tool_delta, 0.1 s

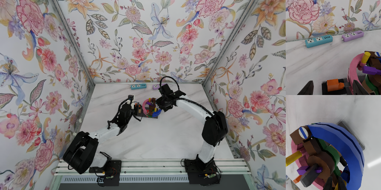R 126 746 500, -27 90 34, 56 43 -71, 8. L -57 712 506, 28 29 91, 96 -5 -28, 52. Camera 892, 0 77 63, 100 0 0

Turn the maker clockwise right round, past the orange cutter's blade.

R500502506501500500501 L482496484492491507499
